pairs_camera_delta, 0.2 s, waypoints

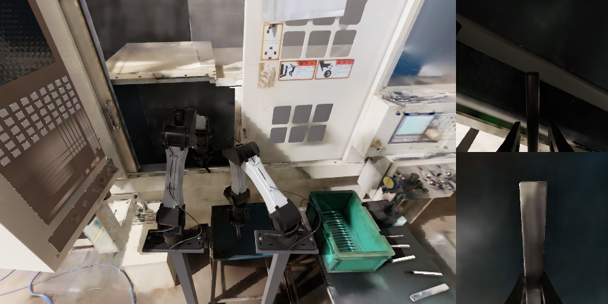R 52 377 1126, -1 75 66, 100 -4 6, 16. L -124 58 1105, -2 75 66, 84 -35 42, 31. Camera 890, 0 -78 -62

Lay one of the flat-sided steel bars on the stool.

R: position x=+3 y=+13 z=+3 rotation rx=-1.0 ry=+0.0 rz=-0.6 grip=-16 | L: position x=+0 y=+0 z=+0 grip=-1
